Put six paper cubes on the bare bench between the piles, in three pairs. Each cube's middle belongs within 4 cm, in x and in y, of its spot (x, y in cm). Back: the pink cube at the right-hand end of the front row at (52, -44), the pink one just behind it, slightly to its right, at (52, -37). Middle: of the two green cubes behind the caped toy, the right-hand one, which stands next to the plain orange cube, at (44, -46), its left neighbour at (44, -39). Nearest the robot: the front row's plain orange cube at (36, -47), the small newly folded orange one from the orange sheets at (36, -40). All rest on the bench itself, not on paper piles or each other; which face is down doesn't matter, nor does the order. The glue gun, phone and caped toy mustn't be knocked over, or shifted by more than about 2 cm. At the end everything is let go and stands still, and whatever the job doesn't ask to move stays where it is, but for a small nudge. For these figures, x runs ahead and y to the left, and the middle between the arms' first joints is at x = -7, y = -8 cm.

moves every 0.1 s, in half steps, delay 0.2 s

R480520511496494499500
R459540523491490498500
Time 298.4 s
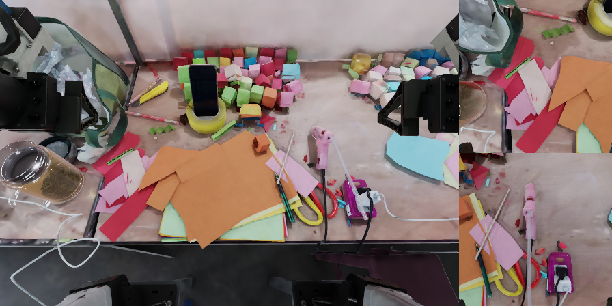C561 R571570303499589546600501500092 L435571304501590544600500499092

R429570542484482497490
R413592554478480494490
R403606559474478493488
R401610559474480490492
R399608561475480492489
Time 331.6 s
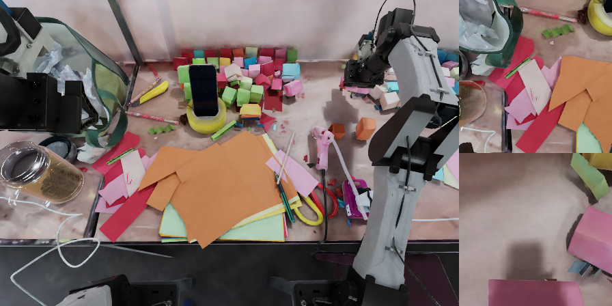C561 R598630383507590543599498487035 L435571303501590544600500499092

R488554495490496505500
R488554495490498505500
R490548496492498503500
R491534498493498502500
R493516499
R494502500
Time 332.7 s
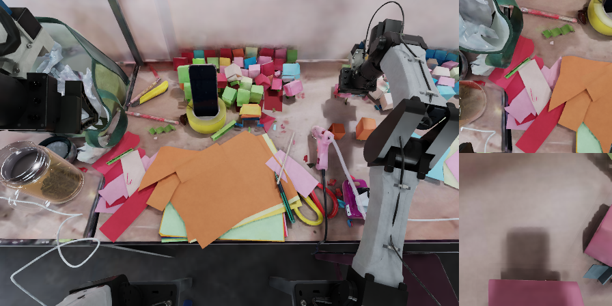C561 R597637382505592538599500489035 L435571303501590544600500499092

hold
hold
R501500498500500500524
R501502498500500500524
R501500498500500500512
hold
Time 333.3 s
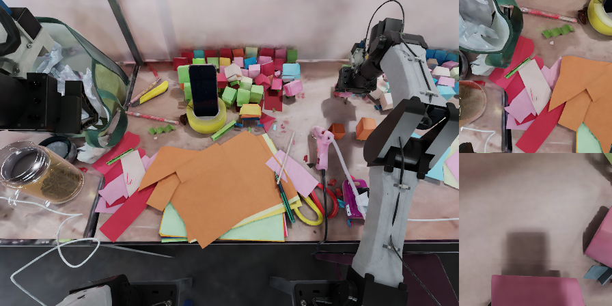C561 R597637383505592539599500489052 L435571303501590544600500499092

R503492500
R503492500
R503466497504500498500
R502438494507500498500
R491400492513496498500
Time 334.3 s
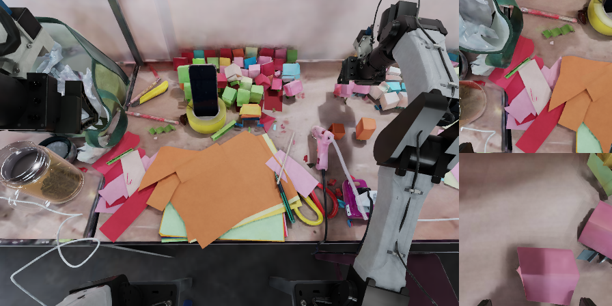C561 R593623380503590543600499497058 L435571303501590544600500499092

R354492482496434502505
R370488485499436502500
R407484488500450500500
R435478496503462500500
R465480507507478501500
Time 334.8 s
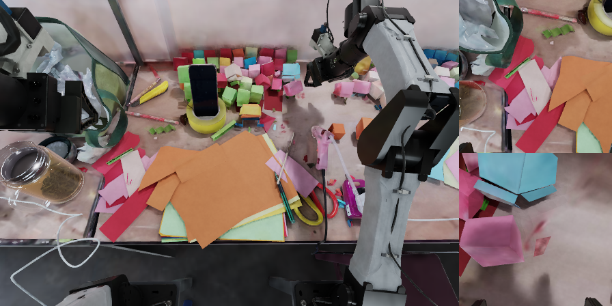C561 R565622377484592536593501538065 L435571303501590544600500499092

R483500507503488503500
R493514502499494502500
R495514503
R497514503
R497514503
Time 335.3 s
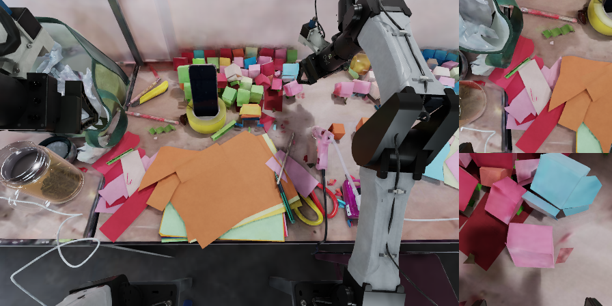C561 R559618377480591536587500549065 L435571303501590544600500499092

R497514503
R499510502
hold
R499496502
R499496502
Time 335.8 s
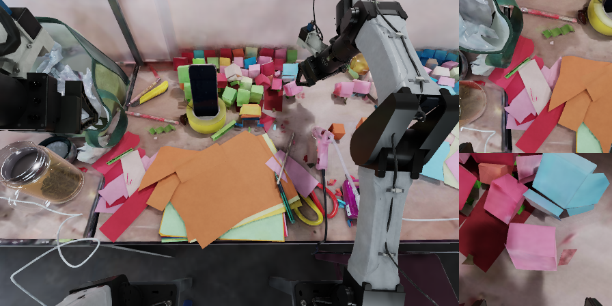C561 R559620377479591535587501550065 L435571303501590544600500499092

hold
hold
hold
R492526509
R484550518
R480564523
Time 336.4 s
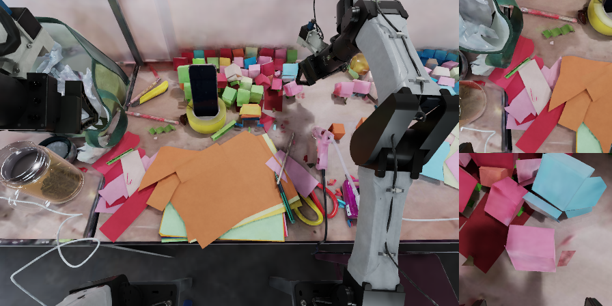C561 R559619377479591536587500550065 L435571303501590544600500499092

R480568517
R486566509493504499500
R491560511494506500500
R494548513497506500500
R495544512497506500500
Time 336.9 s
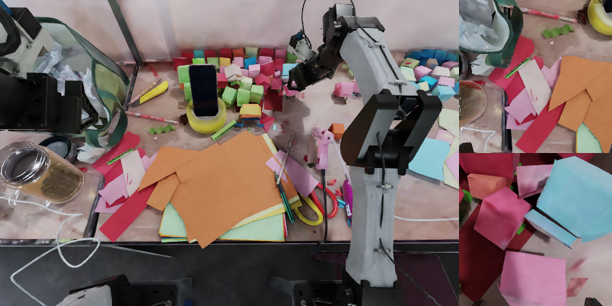C561 R555628382478591536586500552065 L435571303501590544600500499092

R496532507
R498514506
R500498506
R502496504
R502496504
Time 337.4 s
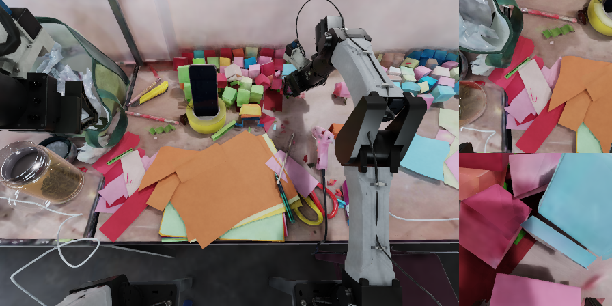C561 R554636383478591534586502551065 L435571303501590544600500499092

R503496503
R502496501
R502496501
hold
hold
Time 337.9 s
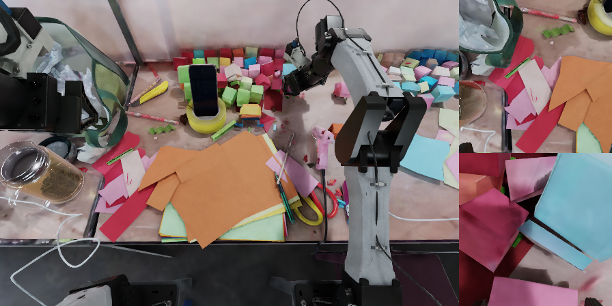C561 R554636384478591535587502550065 L435571303501590544600500499092

hold
hold
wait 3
R501496498500500500495
R501498498501500498495
R500496500501500498494
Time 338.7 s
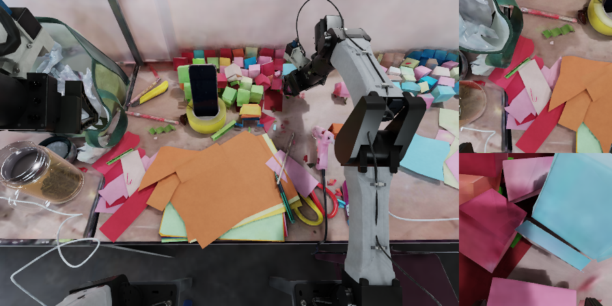C561 R554636384479591535587501549064 L435571303501590544600500499092

R500490497500500500494
R500482503503500500494
R499480504503498500494
R499480507506500500494
R501484508506500500494
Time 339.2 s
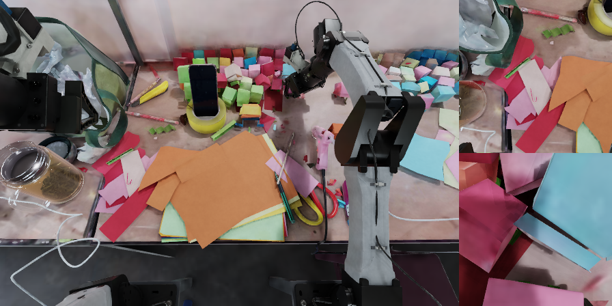C561 R554638383479592534587502549053 L435571303501590544600500499092

R500496503503498500494
R498500499500500500494
R498502499500500500494
R500502497498500499494
R500502497497500500494
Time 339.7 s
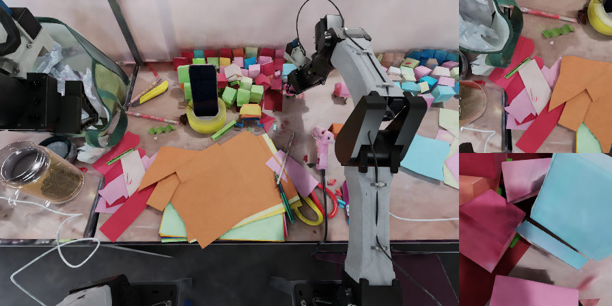C561 R554636384479591536587500549042 L435571303501590544600500499092

R500502497497500500494
R500500500500500500494
R500502503500500500495
R500504503500500500495
R509478502507500501507
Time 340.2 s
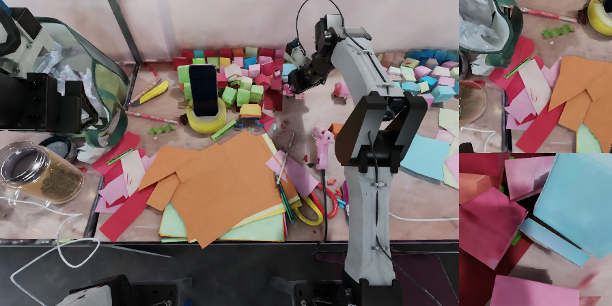C561 R554636383479591535587501549037 L435571303501590544600500499092

R516458500511500502500
R542452491507528501500
R563448491502554501500
R596468488496576502500
R622492484490588502500
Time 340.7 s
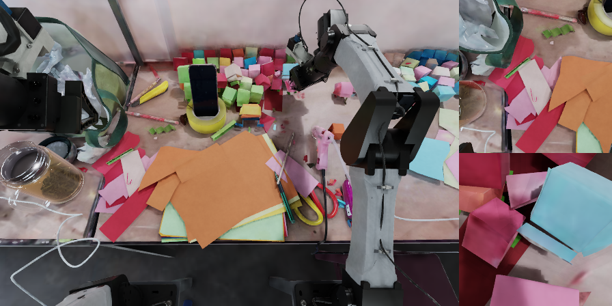C561 R555630384481589541589498545037 L435571303501590544600500499092

R619522482489586504500
R604536482489580504500
R566542486492556501500
R538542490494534500500
R523546491494520500500
